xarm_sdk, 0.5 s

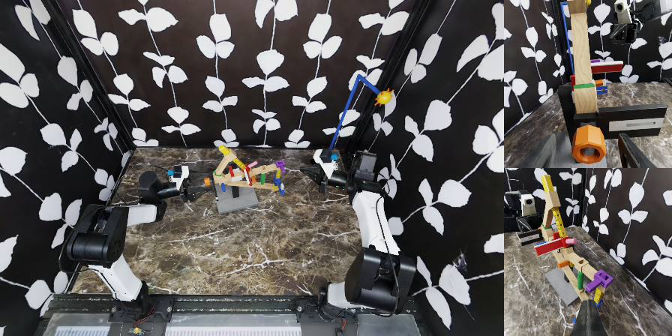R 366 -230 297, 48 86 -19, 88 -46 12, 0. L 374 117 213, 26 -97 3, -96 -26 -10, 59. Camera -118 -48 892, 64 -1 -77, 0 -100 1
right.set_servo_cartesian([366.5, -229.7, 297.0, 147.8, -76.8, 93.7])
right.set_gripper_position(0)
left.set_servo_cartesian([373.5, 116.7, 213.3, -73.9, -83.9, 178.8])
left.set_gripper_position(543)

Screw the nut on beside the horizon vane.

right.set_servo_cartesian([366.3, -229.5, 297.3, 147.9, -76.9, 93.7])
left.set_servo_cartesian([370.3, 116.6, 209.9, 87.3, -52.0, 17.2])
left.set_gripper_position(548)
